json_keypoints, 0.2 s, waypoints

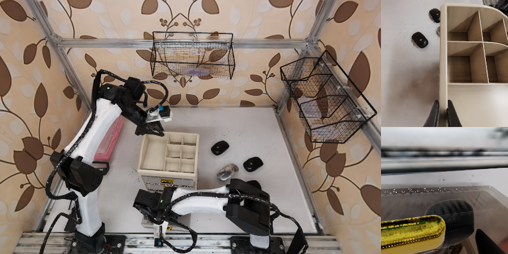R 108 75 46, 18 24 -95, -3 97 24, 77. L 334 64 278, -5 -63 -77, -100 8 0, 9. Camera -129 -58 883, 63 1 -78, 1 -100 -1
{"right": {"points": [87.3, 45.4, 160.4, 109.7, 27.7, 34.1, 107.2, 121.8, 57.8]}, "left": {"points": [339.5, 139.4, 371.1, 319.2, 64.7, 278.3, 348.2, 62.5, 278.3]}}

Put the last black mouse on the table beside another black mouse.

{"right": {"points": [89.9, 58.4, 153.3, 112.1, 22.5, 30.7, 107.3, 120.1, 40.6]}, "left": {"points": [339.4, 139.3, 371.1, 322.3, 64.4, 278.3, 345.0, 62.6, 278.3]}}
